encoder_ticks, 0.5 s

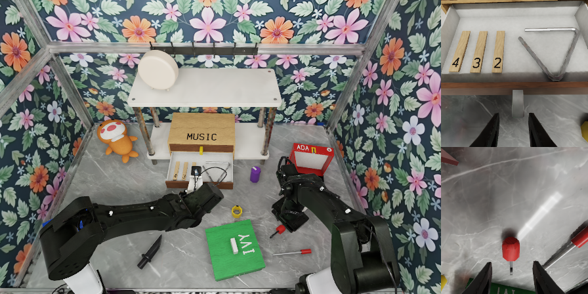R joints 10 83 50 -56 0 63, 227 -269 57, 0 0 -100, -81 -59 0, 45. L joints -55 99 60 -17 -38 -41, 316 29 104, 76 -1 -65, -3 -100 -3, 34. Camera -130 -44 883, 64 -1 -76, 0 -100 1
2156,2997,2621,1406,2043,2770,45,1419,3175,2729,1855,1615,1577,34

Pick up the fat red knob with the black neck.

2159,2995,2630,1396,2043,2767,46,1401,3111,2805,1724,1609,1553,34
